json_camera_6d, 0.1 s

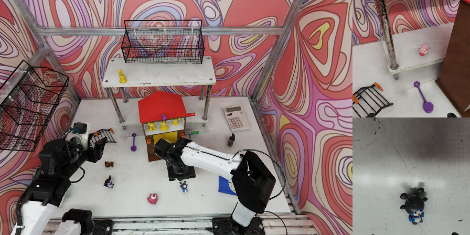R 25 255 800, 7 60 80, 99 -14 2, 56. L -305 81 713, 24 -48 84, 97 21 -16, 55. Camera 873, -1 -63 -78
{"right": {"position": [0.025, 0.255, 0.800], "rotation": [-0.119, -0.791, 0.600, 0.990, -0.137, 0.016], "gripper": 0.056}, "left": {"position": [-0.305, 0.081, 0.713], "rotation": [0.102, -0.851, -0.515, 0.965, 0.210, -0.156], "gripper": 0.055}}

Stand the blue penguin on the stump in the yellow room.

{"right": {"position": [0.028, 0.278, 0.798], "rotation": [-0.230, -0.703, 0.673, 0.969, -0.227, 0.094], "gripper": 0.056}, "left": {"position": [-0.307, 0.095, 0.723], "rotation": [0.101, -0.887, -0.452, 0.967, 0.193, -0.164], "gripper": 0.056}}
